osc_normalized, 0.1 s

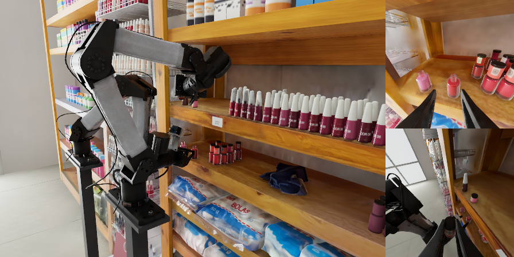R 260 -81 286, 26 93 -27, 94 -30 -13, 21. L 342 7 34, 96 28 -6, 27 -96 -4, 46. Camera -273 -844 379, 59 78 -23, 80 -60 0

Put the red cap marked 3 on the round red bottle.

[0.000, 0.000, 0.000, 0.000, 0.000, 0.000, 0.82, 0.020, 0.003, -0.005, 0.000, 0.000, 0.000, 0.02]
